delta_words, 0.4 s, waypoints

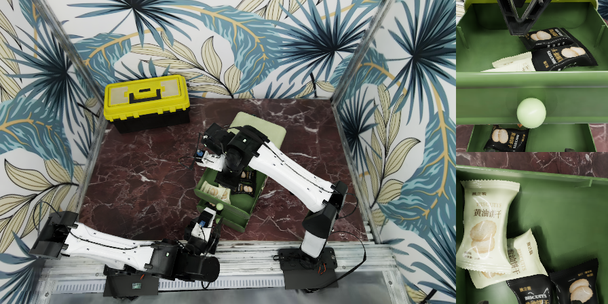R 6 721 329, -14 98 10, 35 -5 94, 50. L -39 774 212, 40 35 84, 90 0 -43, 44. Camera 962, 1 86 51, 100 -1 0

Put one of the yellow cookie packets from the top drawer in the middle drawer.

R left 35 down 2 near 17 tipnear 14 cw 5 tipleft 7 open 1 L right 0 tipaway 0 open 1
